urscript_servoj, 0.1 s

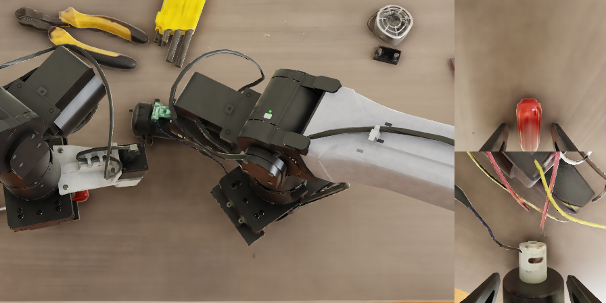R joints 62 131 107 -65 1 27, 204 -9 28, 0 -1 -100, 58 -81 1, 74. L joints -38 97 53 -46 0 40, 211 240 15, -1 1 -100, -98 -21 0, 46. Camera -8 27 869, 30 2 -95, 0 -100 -2
servoj([1.0874, 2.2901, 1.8588, -1.1348, 0.0169, 0.4638]) # right
rq_move(51) # right
servoj([-0.6708, 1.6855, 0.9218, -0.8056, 0.0055, 0.6958]) # left
rq_move(127) # left

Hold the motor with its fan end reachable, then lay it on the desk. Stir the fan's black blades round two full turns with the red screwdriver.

servoj([1.0853, 2.2865, 1.8625, -1.1428, 0.0070, 0.4616]) # right
rq_move(50) # right
servoj([-0.6690, 1.6805, 0.9224, -0.8056, 0.0112, 0.6977]) # left
